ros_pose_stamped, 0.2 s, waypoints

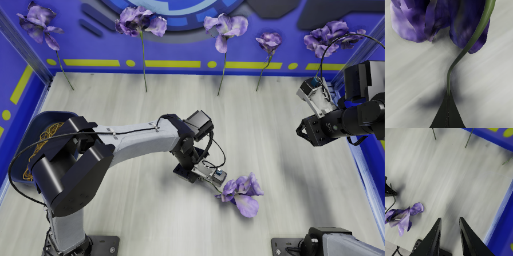R 275 -283 197, 38 17 -91, 42 -91 0, 33. L 201 -16 15, -27 -35 -90, -83 56 3, 0. Camera -11 5 702, 50 1 -87, 1 -100 0
right_pose: {position: {x: 0.2751, y: -0.2829, z: 0.1967}, orientation: {x: -0.955, y: -0.208, z: -0.207, w: 0.044}}
right_gripper: {position: 0.0330}
left_pose: {position: {x: 0.2010, y: -0.0159, z: 0.0146}, orientation: {x: 0.462, y: -0.858, z: 0.091, w: 0.205}}
left_gripper: {position: 0.0000}

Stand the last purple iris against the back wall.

right_pose: {position: {x: 0.2750, y: -0.2830, z: 0.1965}, orientation: {x: -0.955, y: -0.208, z: -0.207, w: 0.044}}
right_gripper: {position: 0.0341}
left_pose: {position: {x: 0.2055, y: -0.0146, z: 0.0287}, orientation: {x: 0.469, y: -0.857, z: 0.081, w: 0.195}}
